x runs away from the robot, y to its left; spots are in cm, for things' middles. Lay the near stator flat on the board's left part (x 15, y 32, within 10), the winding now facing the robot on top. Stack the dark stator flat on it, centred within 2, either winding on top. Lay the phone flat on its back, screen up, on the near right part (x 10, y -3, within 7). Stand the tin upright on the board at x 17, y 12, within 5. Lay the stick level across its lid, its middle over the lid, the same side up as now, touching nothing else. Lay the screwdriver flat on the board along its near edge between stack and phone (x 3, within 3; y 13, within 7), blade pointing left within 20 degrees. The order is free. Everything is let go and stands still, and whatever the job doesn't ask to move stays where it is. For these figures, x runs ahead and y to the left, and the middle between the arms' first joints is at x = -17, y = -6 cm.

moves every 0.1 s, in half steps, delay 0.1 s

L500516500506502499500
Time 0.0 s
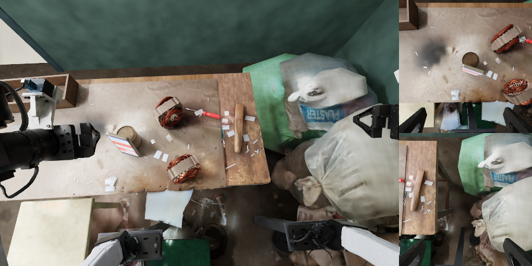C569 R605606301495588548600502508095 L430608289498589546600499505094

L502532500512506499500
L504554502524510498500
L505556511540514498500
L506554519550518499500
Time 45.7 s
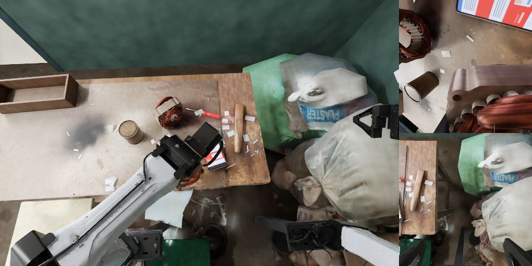C569 R605606301495588548600501508095 L482651288476592531550539423030

L503508506
L503508506
L504508504
L504508504
L504508504
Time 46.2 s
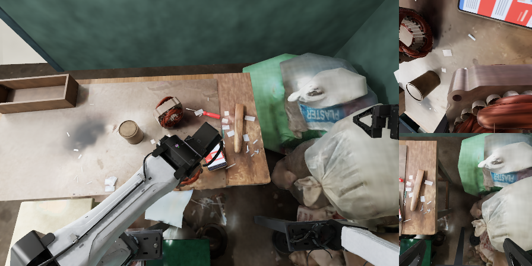C569 R605606301495588548600501508095 L482651288476592532550540423030

L504508502
L502508500
L500508500
L500506498
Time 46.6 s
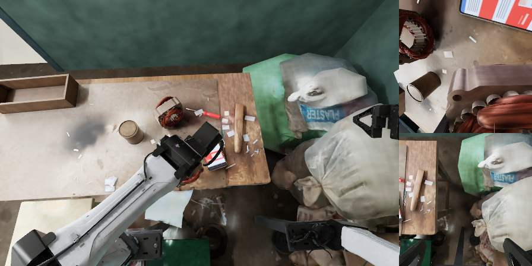C569 R605606301495588548600501508095 L482651289476592532550540423030

L500504498
L500504498
hold
hold
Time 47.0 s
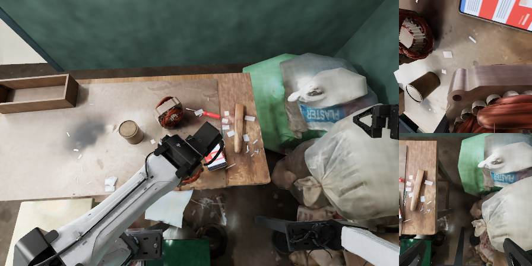C569 R605606301495588548600501508095 L482652289476592532550540423030

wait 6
L484502503496500498490
L469502507494500495490
L445504507491500493490
L429504506489502491490
L424500499489506487490
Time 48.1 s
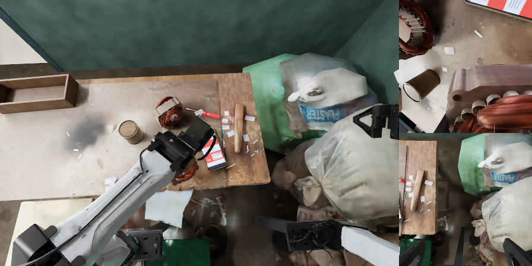C569 R605606301495588548600501508095 L476655291474592528553538424030

L426492493489510485490
L432488492490514481490
L440490495490516479490
L442496495488516477490
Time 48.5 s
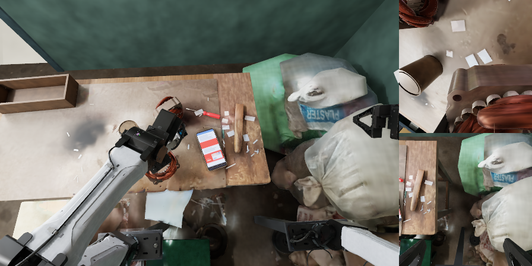C569 R605606301495588548600501508095 L458657291475595521557532424030

L444500495488516477490
L446504495488518477490
L448504495488518475490
L452504496488518473490
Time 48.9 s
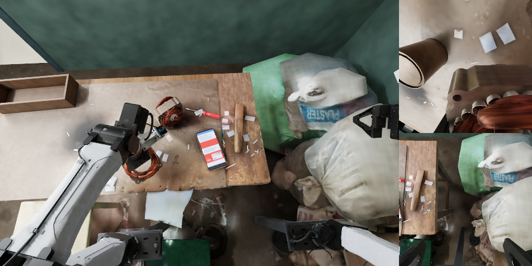C569 R605606301495588548600501508095 L445658292478596515559525423030

L452506496488518473490
L454510498486518473490
L456512502486520473490
L457512508486518473490
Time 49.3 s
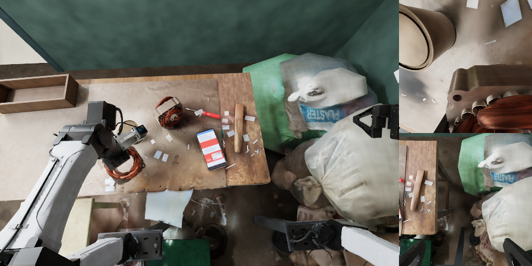C569 R605606301495588548600501508095 L430661290482598507560517422030

L456502516491518471490
L458494522495518471490
L456494520495516471490
L456494516493516471490
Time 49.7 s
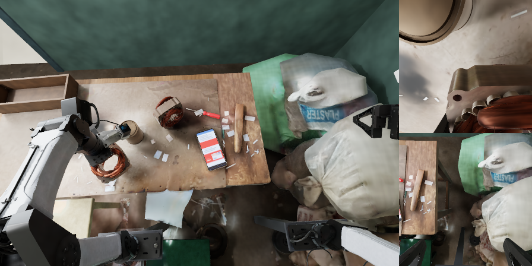C569 R605606301495588548600501508095 L416663293486599504560511421030

L461498511491516471490
L490494501491514471490
L498496496491514471490
L505498492491512471490
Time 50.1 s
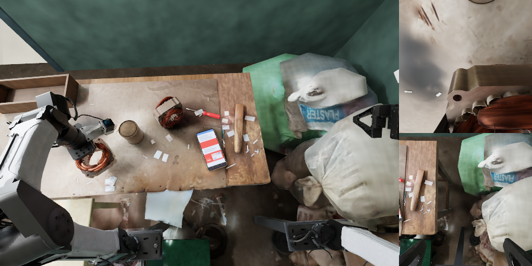C569 R605606301495588548600501508095 L404665297487599502560509420030

L505500492491512469490
L511496491493510471490
L521500488494508473490
L532502485494508475490
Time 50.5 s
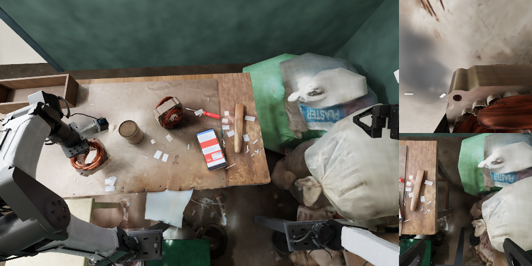C569 R605606301495588548600501508095 L399667298490600499559505419030

L537506485494508475490
L537510485494506475490
L535514485496506476490
L536514483496506476490
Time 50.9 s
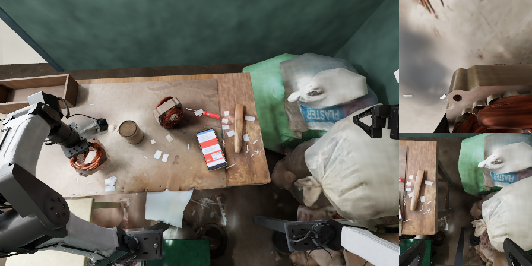C569 R605606301495588548600501508095 L399668298491600499558505419030

L536516481494506475490
L540518478494506473490
L542516476492506473490
L545510474492506473490
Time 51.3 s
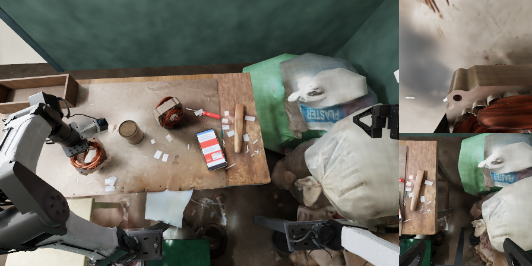C569 R605606301495588548600501508095 L398671299490599500557506418030

L545506474492504473490
L545502474494504473490
L545502474494504473490
L545502474492504473490
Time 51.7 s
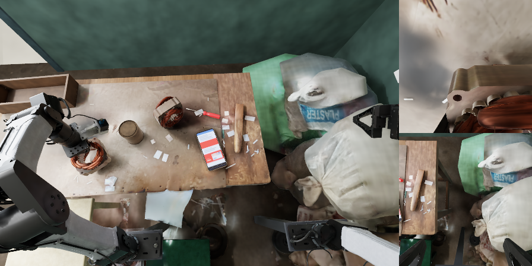C569 R605606301495588548600501508095 L398671299491600500557505418030

L542502476492504475490
L538500477494504479490
L534500481494502481490
L528498484495500486490
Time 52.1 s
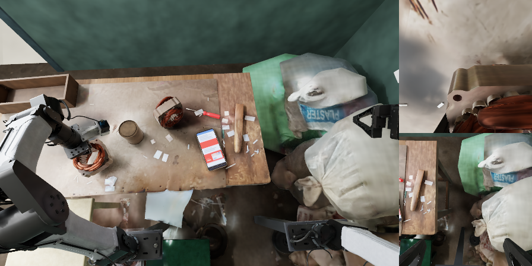C569 R605606301495588548600501508095 L401672298497600499556501417030

L519496488497500490490
L511496491497500494490
L507496495
L502496498
